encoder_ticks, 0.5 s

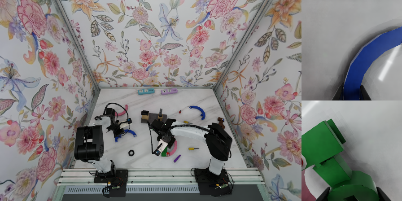R joints 56 106 74 -60 1 -88, 183 -36 48, 0 -3 -100, 59 81 -3, 54. L joints 4 95 49 -37 19 67, 289 273 17, 15 -32 -94, -90 -44 0, 18. Camera -128 70 892, 63 -1 -77, -1 -100 0
2687,3251,2889,1370,2060,1049,54,2099,3126,2608,1622,2263,2812,18

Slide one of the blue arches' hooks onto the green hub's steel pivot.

2691,3232,2857,1403,2053,879,13,2099,3126,2608,1622,2263,2812,0
